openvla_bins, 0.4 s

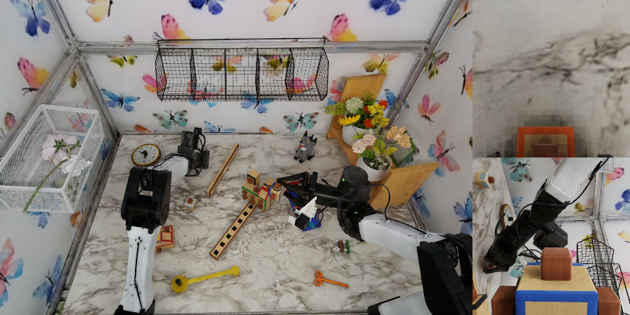R 124 76 774, -95 -20 25, -4 -71 -71, 31. L -145 -1 1111, 12 -7 99, 99 12 -11, 53. Camera 867, 0 -65 -76

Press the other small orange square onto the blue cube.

128 128 128 128 128 128 41 127 131 130 128 128 128 144
